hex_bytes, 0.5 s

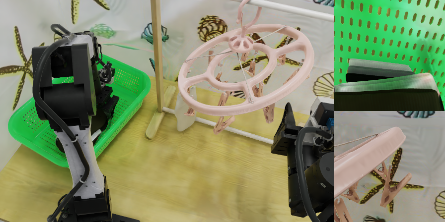R 268 470 387, 19 -9 98, 98 4 -18, 43. L -202 724 589, 0 100 -3, 94 -1 -34, 92. Camera 780, 1 77 63, 100 -1 0

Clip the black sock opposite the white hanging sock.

80B80E8587918257EC85F800800800800800800000
